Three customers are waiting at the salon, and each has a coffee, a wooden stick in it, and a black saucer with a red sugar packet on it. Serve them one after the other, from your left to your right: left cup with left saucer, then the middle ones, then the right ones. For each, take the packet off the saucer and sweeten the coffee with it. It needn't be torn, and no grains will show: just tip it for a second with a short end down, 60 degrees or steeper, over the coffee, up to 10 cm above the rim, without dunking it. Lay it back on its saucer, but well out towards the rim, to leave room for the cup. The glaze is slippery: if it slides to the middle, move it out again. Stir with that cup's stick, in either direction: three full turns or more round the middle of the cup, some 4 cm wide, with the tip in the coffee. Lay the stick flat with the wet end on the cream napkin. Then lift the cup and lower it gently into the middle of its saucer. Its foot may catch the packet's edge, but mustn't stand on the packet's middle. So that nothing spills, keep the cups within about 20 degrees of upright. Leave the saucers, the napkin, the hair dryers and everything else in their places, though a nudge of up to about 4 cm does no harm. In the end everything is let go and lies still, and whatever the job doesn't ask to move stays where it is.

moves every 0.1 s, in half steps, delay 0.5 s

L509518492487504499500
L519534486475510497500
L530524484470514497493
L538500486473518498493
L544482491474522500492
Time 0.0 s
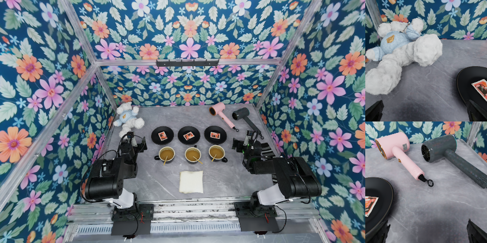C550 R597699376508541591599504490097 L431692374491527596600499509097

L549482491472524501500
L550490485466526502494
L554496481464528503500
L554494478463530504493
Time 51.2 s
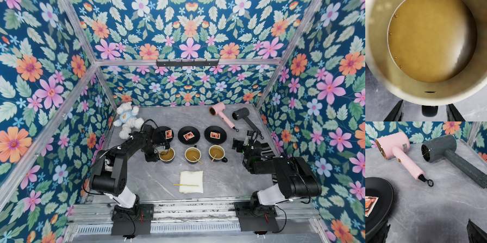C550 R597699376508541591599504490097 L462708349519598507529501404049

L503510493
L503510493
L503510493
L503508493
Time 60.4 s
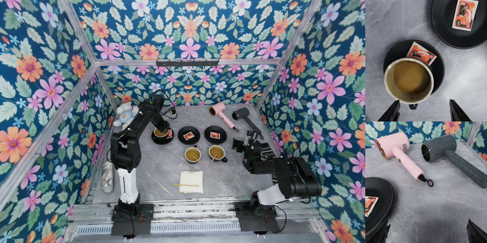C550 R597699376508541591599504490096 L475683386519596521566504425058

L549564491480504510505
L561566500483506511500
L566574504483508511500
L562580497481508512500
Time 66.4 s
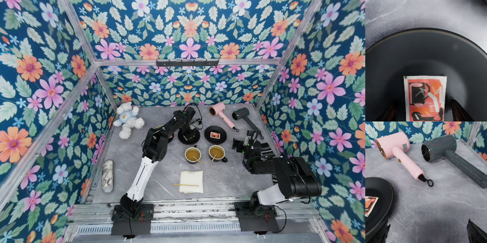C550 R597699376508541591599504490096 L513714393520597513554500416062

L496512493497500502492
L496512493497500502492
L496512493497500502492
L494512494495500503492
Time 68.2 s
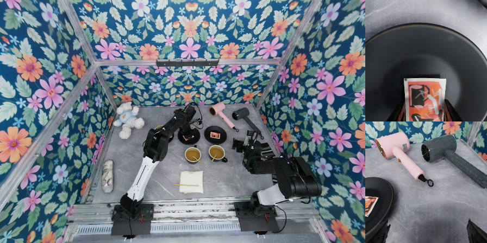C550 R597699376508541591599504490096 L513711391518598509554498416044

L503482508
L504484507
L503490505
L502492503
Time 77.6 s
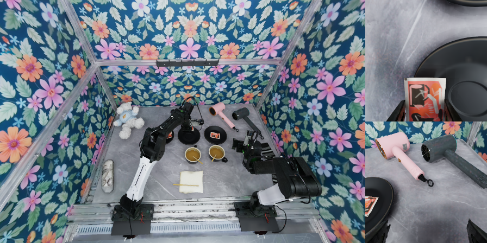C550 R597699376508541591599504490096 L514707406525591533506533406044

L496502498
L496500498
L496500498
hold
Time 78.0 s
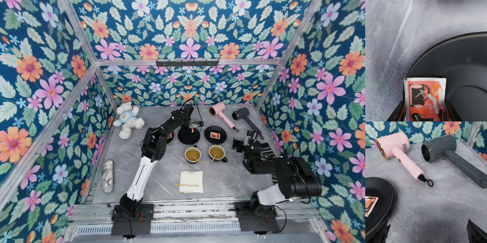C550 R597699376508541591599504490096 L514711405523592530504530405044

hold
hold
hold
L500502496498500501516
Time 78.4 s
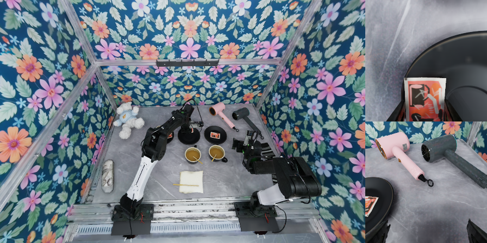C550 R597699376508541591599504490096 L513712405522593530504530405044

L496504490497500502516
L491482482494502501510
L488464472492502503500
L491436475496508500500
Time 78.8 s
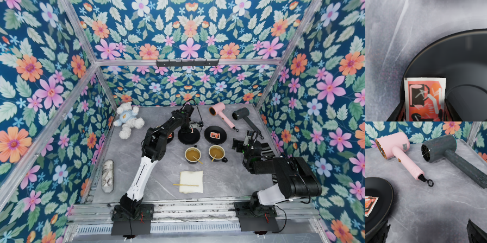C550 R597699376508541591599504490096 L513712405522593530504529404044

L502408485502514496500
L513386468506526491495
L522376444507538489495
L521392416504542491492
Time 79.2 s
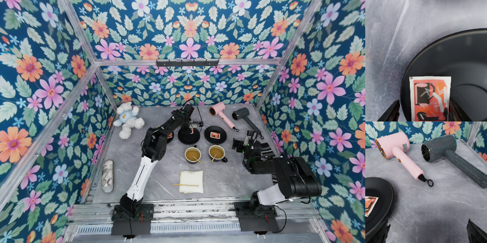C550 R597699376508541591599504490096 L513712404521593529504529404059

L524408402500544493492
L523430401497540492492
L521446402496540493492
L517454400496538493492
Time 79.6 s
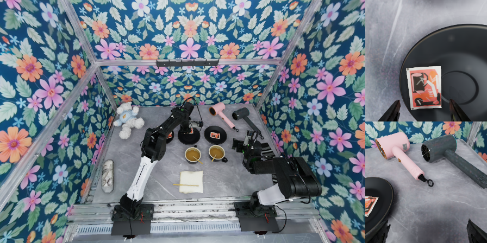C550 R597699376508541591599504490096 L512706401521594525497526404056

L517452402499538494495
L518448401497538492493
L518446401499538491495
L516450401497536492500
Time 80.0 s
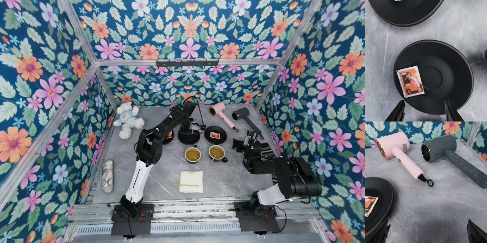C550 R597699376508541591599504490096 L515695388526594520478526406045

L514456397496536493500
L514456397496538493500
L512460398494536494500
L510460402497534495500
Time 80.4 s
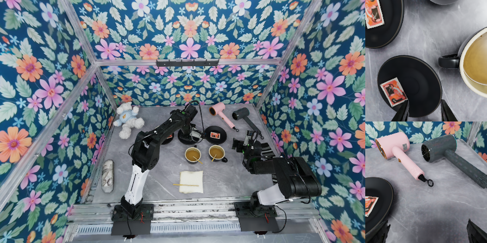C550 R597699376508541591599504490096 L517693374528595512461522411036

L509462412497530495500
L505464421497526495500
L504466434496520493500
L500470443496516493500
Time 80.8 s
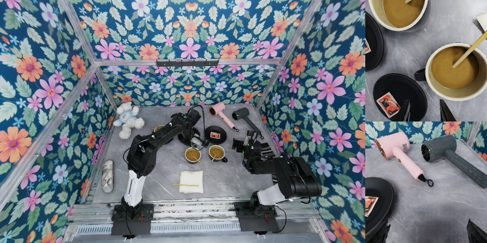C550 R597699376508541591599504490096 L520689360530595504446521418034

L499474456496512493500
L499474461497510495500
L498474463497510495500
L499472461499510494500
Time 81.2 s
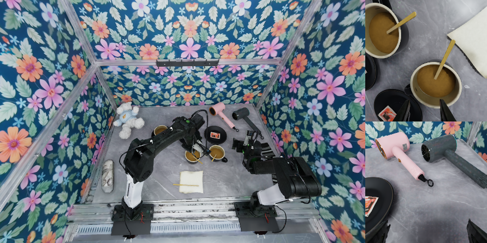C550 R597699376508541591599504490096 L522686349529596499434519427034

L499470461497510492500
L499470461497508492500
L500470462497508492500
L499476468499506494500
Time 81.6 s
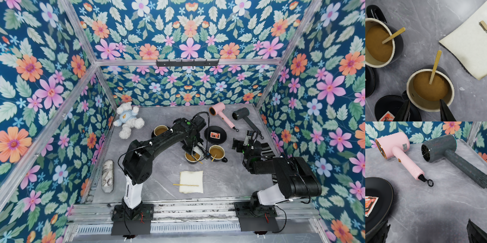C550 R597699376508541591599504490096 L523686345529596497431519430034

L496478472497506495500
L495478477497504495500
L493478478497502495500
L496478482497502492500
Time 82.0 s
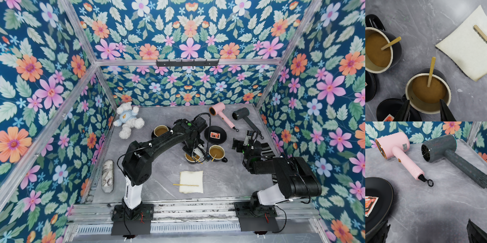C550 R597699376508541591599504490096 L523684342529596496428519433034

L496478482497502492500
L497480483499502494500
L498486489
L499498494
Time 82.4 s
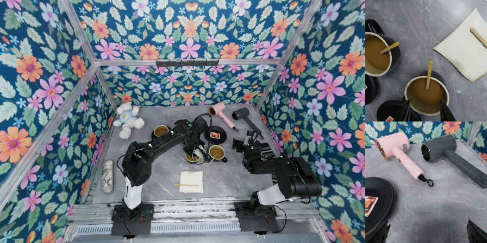C550 R597699376508541591599504490096 L524684341529596495427518434034

L500504496
L499506498
hold
hold
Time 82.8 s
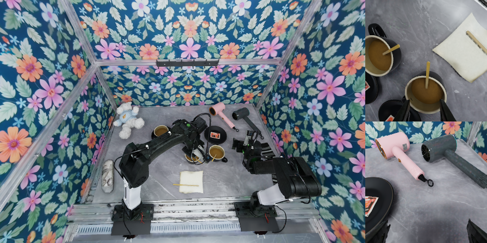C550 R597699376508541591599504490096 L523681339531595495427520435034

hold
L515520502502502496500
L531536504506506494500
L534550502506506494500
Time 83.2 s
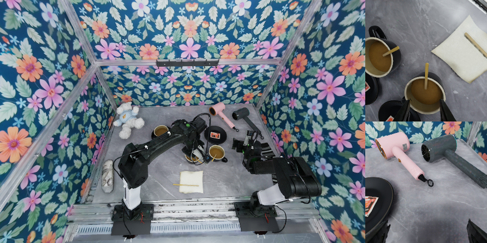C550 R597699376508541591599504490096 L523681338532595494427520435034

L535550504506506494500
L530550507504502495500
L526546507
L521538511
L517534508500500500500
L515532509
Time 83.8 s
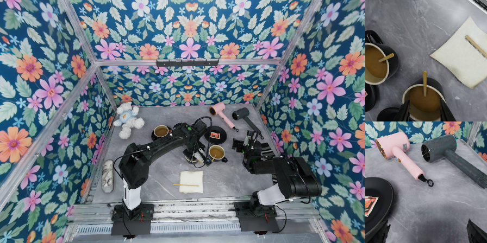C550 R597699376508541591599504490096 L525686336532595493425521437034

L513534506
L511536503498498504500
L508536502
L509536504
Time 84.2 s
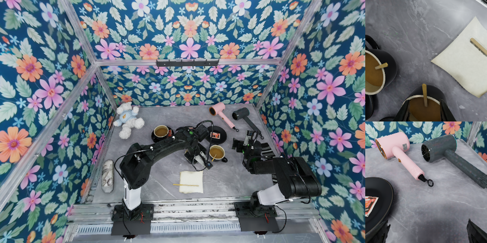C550 R597699376508541591599504490096 L527691336533594494424523439034

L508532505
L507526507
L507520507
L505520508
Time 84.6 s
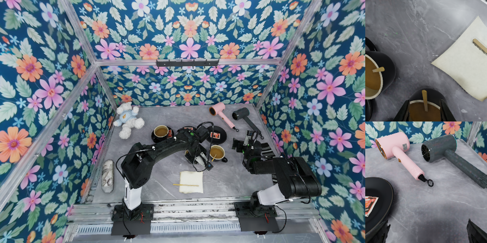C550 R597699376508541591599504490096 L528693335533594493424522439034

L505520508
L505520508
L504516507
L503510505
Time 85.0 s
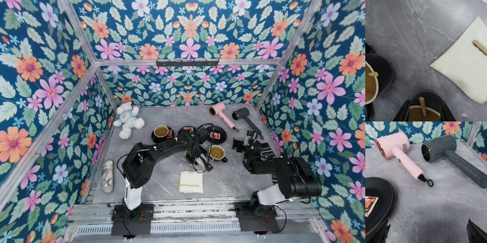C550 R597699376508541591599504490096 L528695335532594493423522439034

L500502504
hold
hold
hold
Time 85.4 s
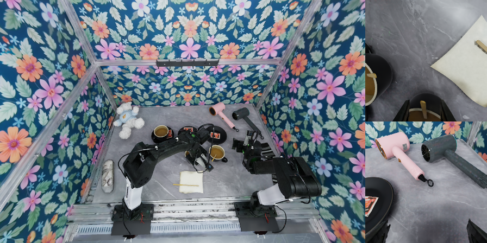C550 R597699376508541591599504490096 L529697335532594492424521439034

L498500501501502502466
L498500501500502500466
L500500500500502500486
L500500500500502500495
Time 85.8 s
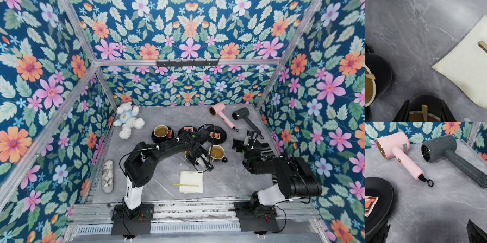C550 R597699376508541591599504490096 L529697335532594493425521438034

L500500500500502500495
L500500500498502501495
L501498494496500500495
L500498488493500500495
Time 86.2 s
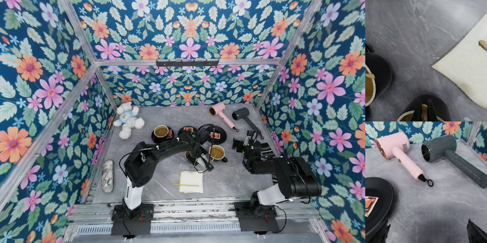C550 R597699376508541591599504490096 L529697336532595493425521438006

L509482487485496491495
L517466485476490484495
L521450489467484473495
L526442493461480468495
L521442503457476465495
L520440506456476464495
L519442507455476462495
L519446507457476461495
L516450511458476460495
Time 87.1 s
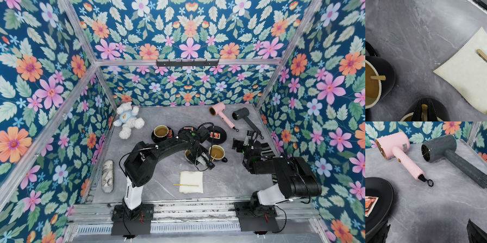C550 R597699376508541591599504490096 L531694335538592487428520434006

L511454514460476462495
L502466511463480467495
L497470511470482471495
L491474494479490478495
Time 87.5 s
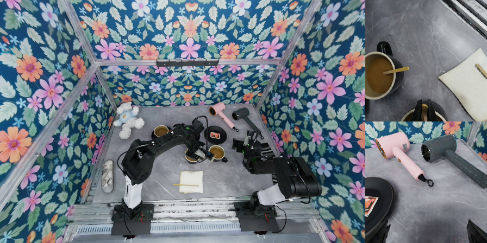C550 R597699376508541591599504490096 L531688337553581476440516421006

L486474478488498484495
L472470475494502487495
L457470477494502490495
L453470496495500492495
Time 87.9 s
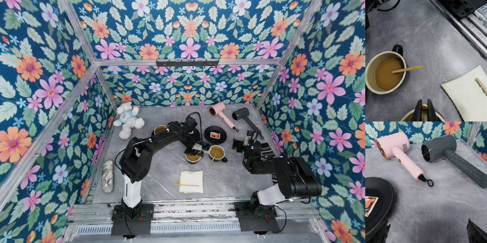C550 R597699376508541591599504490096 L531685341567568471453509412006

L454472512497500492495
L470474528499500494495
L485474540499500494495
L511478547500500493495
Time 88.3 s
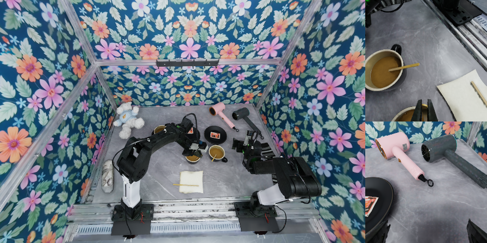C550 R597699376508541591599504490096 L528686340571563469456505410006

L528486544499498494495
L542486526499500494495
L552482515499500494495
L552480493499500494495
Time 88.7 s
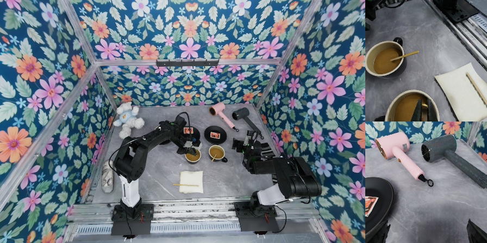C550 R597699376508541591599504490096 L522684343572562469458504409006

L554482478500500493495
L537484461500500496495
L519486451500500496495
L493480448
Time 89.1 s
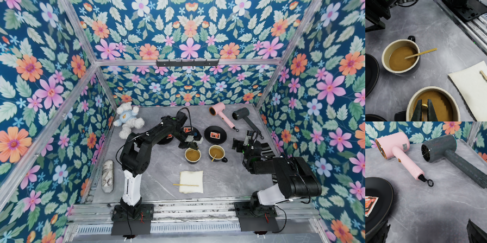C550 R597699376508541591599504490096 L525684351573562471459506409006

L475472449504500495495
L462472465
L456474478502502496495
L453476501
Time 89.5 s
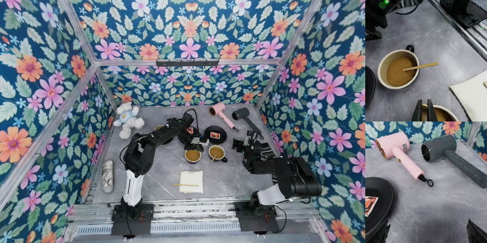C550 R597699376508541591599504490096 L532685347572561468457504410006

L451476516502500496495
L462476531
L480474540501498494495
L508476547501500494495
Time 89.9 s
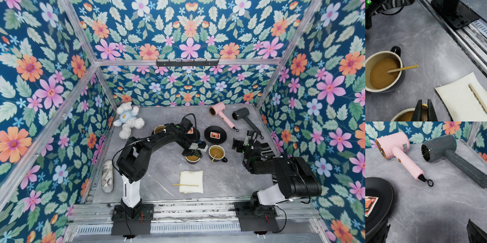C550 R597699376508541591599504490096 L528685339572561467456503410006

L524486546500498496495
L539488532
L548488520500500496495
L549484500
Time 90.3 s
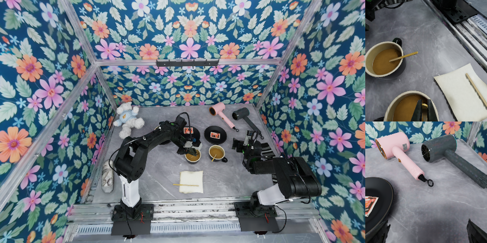C550 R597699376508541591599504490096 L522684343572562469458504409006

L554484481
L539486464501500494495
L525488456
L497484450502500496495
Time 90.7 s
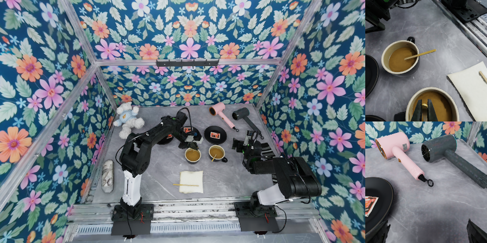C550 R597699376508541591599504490096 L525684351573562471459506409006

L482470452504500495495
L465470463
L455472474504500495495
L453474496504500495495
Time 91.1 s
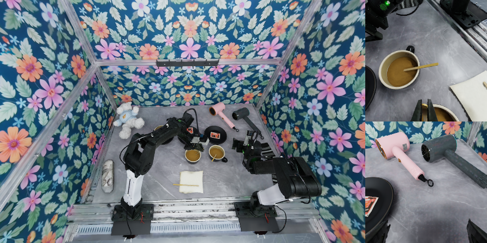C550 R597699376508541591599504490096 L532685347572561468457504410006

L452474514504500495495
L462476531
L476474541501500494495
L502476548501500494495
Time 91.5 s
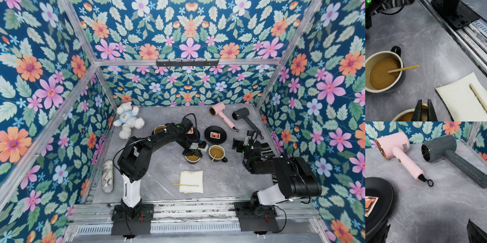C550 R597699376508541591599504490096 L529686339572561467456502410006

L517486546
L535490533499500494495
L546486521
L550484502500500493495
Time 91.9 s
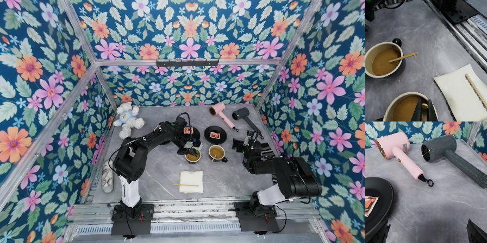C550 R597699376508541591599504490096 L522684343572562469458504409006

L558480487502500492495
L546482469501500494495
L532484457
L503484448501500497495
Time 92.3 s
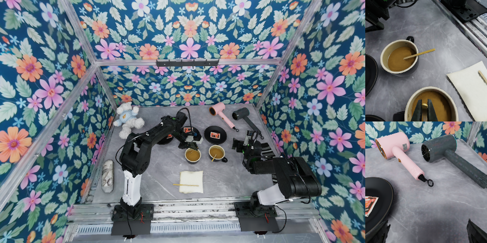C550 R597699376508541591599504490096 L525684351573562470459505409006

L485472450504500495495
L467468462504500495495
L458470470504500495495
L469474484504500495495
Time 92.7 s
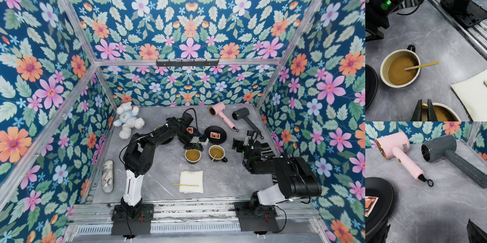C550 R597699376508541591599504490096 L532685348573561469457505410006

L467476497504502495495
L465476508504500495495
L466476510
L476474510503500493495
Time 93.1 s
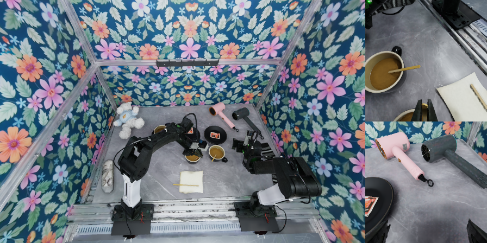C550 R597699376508541591599504490096 L529686339572562467456502410006

L487472510503502493495
L493472511503502493495
L494474518503500493495
L497480518501500494495
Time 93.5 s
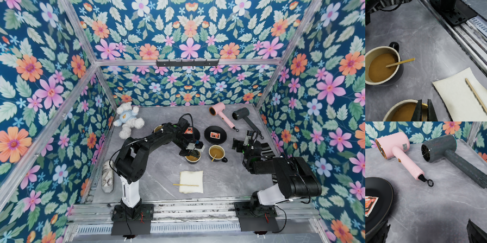C550 R597699376508541591599504490096 L524685340571562468457503410006

L497486518
L500488514
L500486507
L499484503
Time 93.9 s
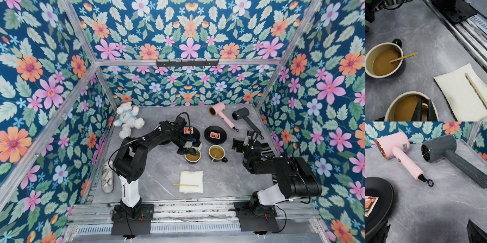C550 R597699376508541591599504490096 L522684342572562469457505410006

L500484500
L501484502499500494495
L501484502499500494495
L501484502499500494495
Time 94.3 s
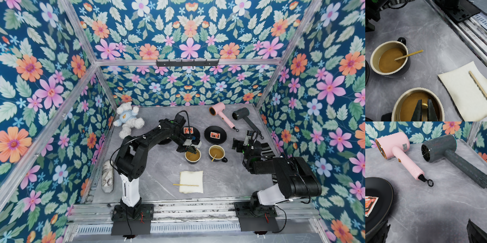C550 R597699376508541591599504490096 L522684345572562470457505410006

L502488499
L503492498
L501496497
L502496499
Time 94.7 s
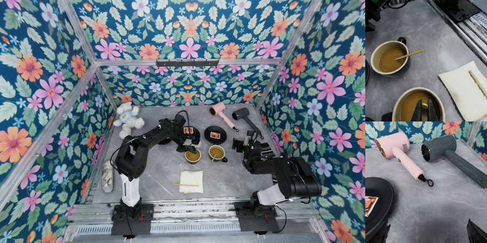C550 R597699376508541591599504490096 L521684345572562469457505410006

hold
hold
hold
L508490497504496514495
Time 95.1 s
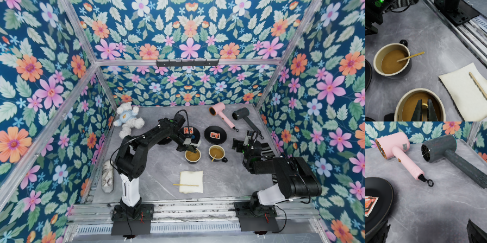C550 R597699376508541591599504490096 L522682345574560469457506410006

L517480497507492526495
L531462490517492534495
L546450479526496538495
L541452475529496536495
L532458480530492533495
L505478490521482534495
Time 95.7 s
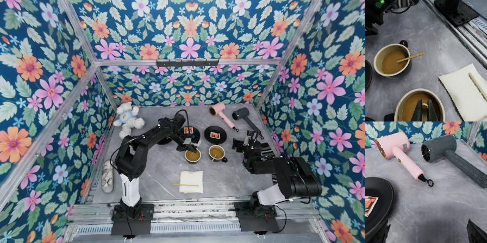C550 R597699376508541591599504490096 L522681345573561469458505410006

L491492496517472534495
L484502475514466538495
L487502449517462542495
L489500455515470531495
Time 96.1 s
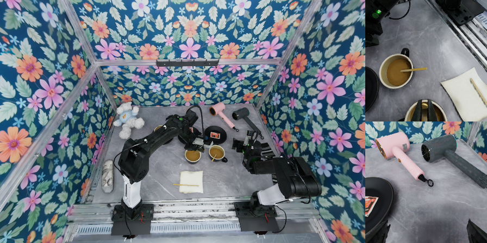C550 R597699376508541591599504490096 L532674341563573475454510412006

L486512452513468532495
L486526455512466535495
L486530462511468533495
L490534450512470535495
